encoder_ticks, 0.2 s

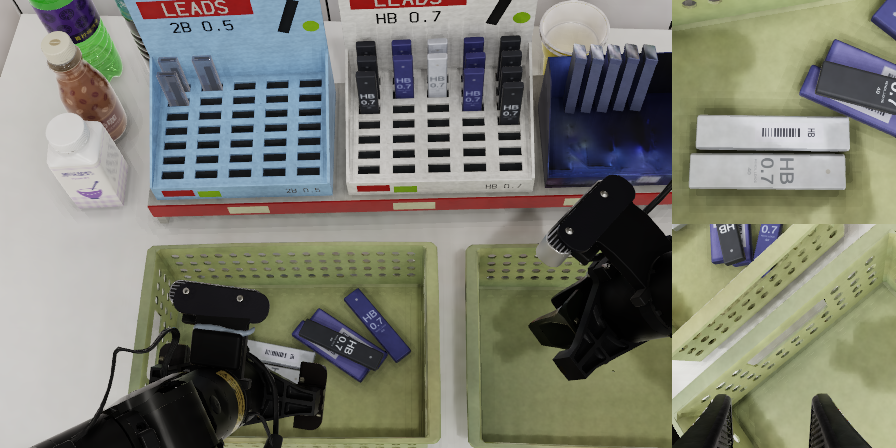R joints 24 82 -67 29 60 -38, 266 -84 186, 13 54 -83, 79 -56 -24, 25. L joints -48 69 -37 28 42 -58, 229 173 93, 45 -6 -89, -9 -100 3, 98. Camera -3 -3 879, 44 14 -89, 10 -99 -10
2315,2976,1288,2384,2725,1617,25,1501,2834,1629,2368,2523,1386,98

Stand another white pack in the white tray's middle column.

2272,2907,1346,2543,2747,1426,25,1509,2846,1638,2378,2506,1393,99
